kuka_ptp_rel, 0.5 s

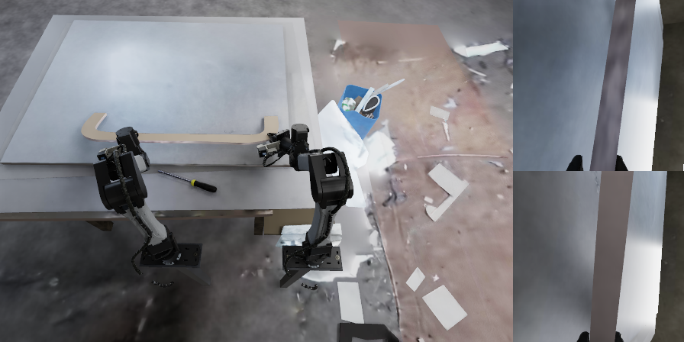R joints 8 109 52 28 -28 -95, 465 -100 81, 69 58 -44, 44 14 89, 15. L joints 23 105 48 30 -16 -89, 425 481 91, 68 58 -44, 44 16 89, 20. Camera -181 -32 989, 47 -1 -88, 2 -100 2

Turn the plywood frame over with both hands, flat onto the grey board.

R: PTP_REL {A1 1.37, A2 2.11, A3 -2.22, A4 4.78, A5 4.54, A6 0.11}
R: GRIP(30.1)
L: PTP_REL {A1 1.51, A2 2.95, A3 -2.01, A4 4.90, A5 4.35, A6 -0.40}
L: GRIP(35.2)
